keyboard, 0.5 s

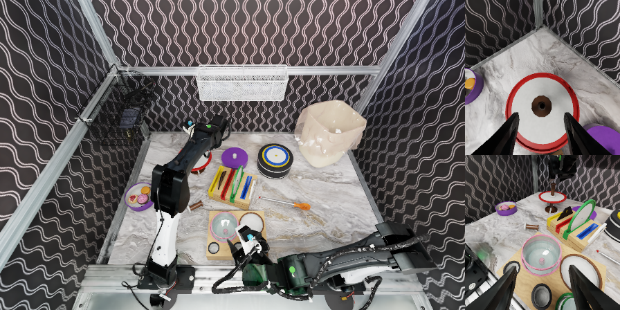R 12 701 226, -53 35 77, 82 0 57, 66. L -174 692 615, -55 69 46, 64 0 76, 57. Camera 870, -1 77 63, 100 1 0

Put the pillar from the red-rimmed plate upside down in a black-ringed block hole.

L> a8 f10 w7 x1
